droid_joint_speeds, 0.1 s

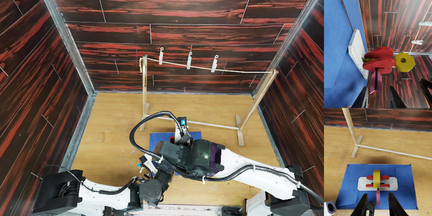R joints 78 95 104 -78 48 62, 206 -2 315, 77 6 -63, 7 -100 -2, 33. L joints -81 73 22 50 -56 -92, 184 15 226, 90 -43 -2, 2 1 100, 32. Camera -101 53 893, 63 2 -78, 3 -100 0

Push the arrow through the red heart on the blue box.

[-0.01, 0.00, 0.02, -0.03, -0.02, 0.00, 0.63, -0.17, -0.18, -0.01, -0.16, -0.10, -0.04, 0.63]
